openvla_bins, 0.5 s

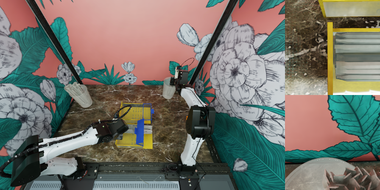R 260 -134 861, 2 -40 92, 100 7 1, 8. L -168 256 716, 0 27 96, 100 3 -1, 4. Camera 799, 1 -64 -77

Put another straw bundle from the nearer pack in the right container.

128 128 128 127 128 127 62 128 128 128 128 128 128 3
